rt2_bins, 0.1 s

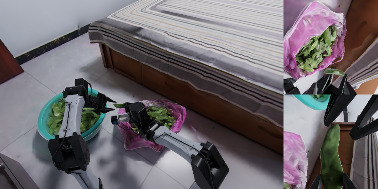R 391 105 253, 81 47 -35, 34 10 94, 30. L 386 180 265, 31 -72 -62, 71 -25 66, 38. Camera -88 12 890, 67 2 -75, 2 -100 0

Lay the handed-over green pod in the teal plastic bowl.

0 128 128 128 128 128 128 181 128 125 127 129 129 128 155
